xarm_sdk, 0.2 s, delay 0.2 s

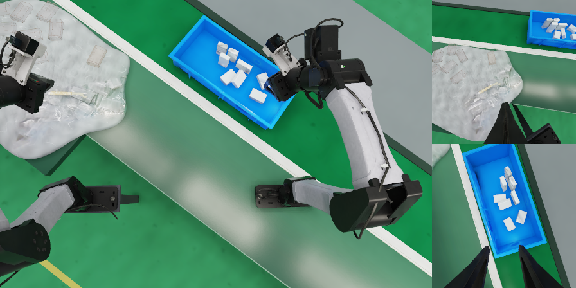R 308 -235 190, 35 27 -90, 60 -80 -1, 50. L 265 324 241, 53 -30 -79, -48 -88 2, 0. Camera -4 -5 849, 20 -10 -97, -2 -100 10
right.set_servo_cartesian([308.3, -234.8, 190.5, -179.6, -26.2, 36.4])
right.set_gripper_position(462)
left.set_servo_cartesian([264.7, 323.6, 241.4, 178.9, -37.5, -28.2])
left.set_gripper_position(0)

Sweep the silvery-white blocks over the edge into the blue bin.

finish()
